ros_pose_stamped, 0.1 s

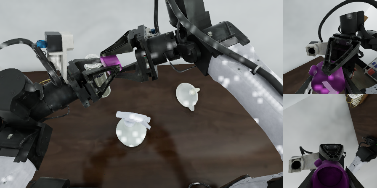R 265 73 320, -15 95 -26, -41 -30 -86, 48. L 262 77 315, 56 -83 1, -72 -48 51, 48. Camera 3 1 720, 43 2 -90, 1 -100 -1
right_pose: {position: {x: 0.2649, y: 0.0733, z: 0.3196}, orientation: {x: -0.785, y: 0.125, z: 0.187, w: 0.577}}
right_gripper: {position: 0.0481}
left_pose: {position: {x: 0.2616, y: 0.0769, z: 0.3149}, orientation: {x: 0.687, y: -0.155, z: 0.516, w: 0.487}}
left_gripper: {position: 0.0481}

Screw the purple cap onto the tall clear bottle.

right_pose: {position: {x: 0.2648, y: 0.0733, z: 0.3197}, orientation: {x: -0.785, y: 0.125, z: 0.187, w: 0.577}}
right_gripper: {position: 0.0410}
left_pose: {position: {x: 0.2618, y: 0.0769, z: 0.3148}, orientation: {x: 0.687, y: -0.156, z: 0.517, w: 0.487}}
left_gripper: {position: 0.0401}
